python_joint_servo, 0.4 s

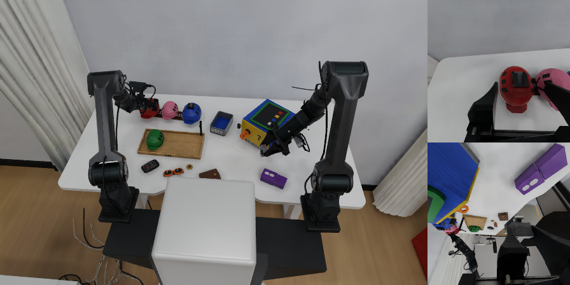R joints -1 115 -43 58 48 28, 245 -167 148, -13 62 -77, -97 -22 -2, 38. L joints 12 145 -80 35 -23 -21, 560 351 82, 76 -10 -64, -13 -99 1, 96. Camera -478 -11 983, 67 3 -74, 5 -100 0
right.servo_j([-0.013, 2.016, -0.754, 1.004, 0.829, 0.488])
right.gripper.move(0.038)
left.servo_j([0.208, 2.523, -1.390, 0.615, -0.395, -0.374])
left.gripper.move(0.096)

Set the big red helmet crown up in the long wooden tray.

right.gripper.move(0.000)
left.servo_j([0.203, 2.594, -1.452, 0.594, -0.403, -0.358])
